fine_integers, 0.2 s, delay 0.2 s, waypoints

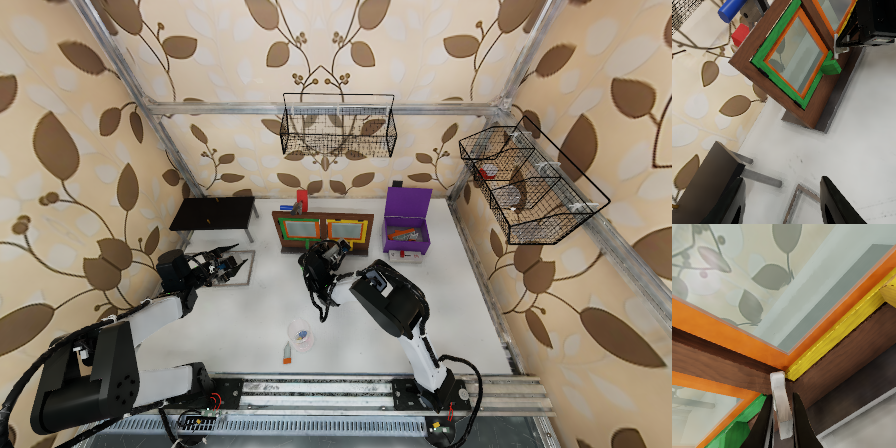R 439 -9 70, 97 -7 -25, -24 -65 -72, 12. L 354 254 147, 74 -61 -27, -61 -44 -66, 51. Camera -55 -54 801, 63 0 -78, 0 -100 0
43941,-851,7033,-19517,9628,-15556,1211,35432,25427,14749,-18503,16435,-18699,5083

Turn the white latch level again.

44105,-507,6821,-12787,14924,-10288,772,35417,25424,14714,-18414,16497,-18765,5203
